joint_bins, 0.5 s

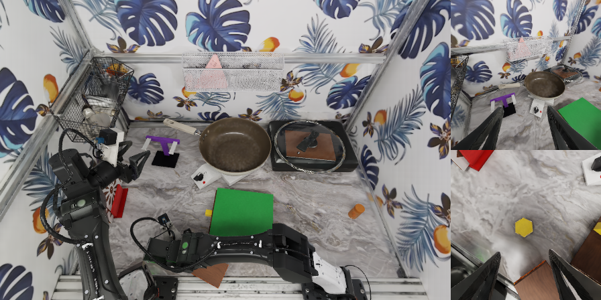R joints 85 131 108 -43 27 46, 131 219 79, 48 31 -82, 54 -84 -1, 74. L joints 32 55 60 -22 57 15, 302 304 371, 85 -49 -17, -50 -86 0, 64. Camera -122 54 902, 62 0 -78, 0 -100 1

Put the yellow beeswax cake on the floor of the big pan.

126 133 128 129 129 127 203 128 128 128 128 128 128 176
